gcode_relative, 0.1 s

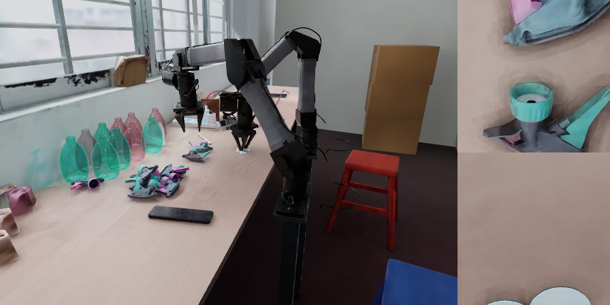R 244 -134 11, 6 -4 -100, -39 -92 2, 25. L 394 14 114, 0 -17 -99, -96 -27 5, 52. Camera -70 1050 428, 28 -90 -34, -95 -30 0

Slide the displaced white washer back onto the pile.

T1 G91 G1 X0.0 Y0.0 Z0.0 A0.0 B0.0 C0.0 S39.5
T2 G91 G1 X0.0 Y0.0 Z0.0 A0.0 B0.0 C0.0 S52.4
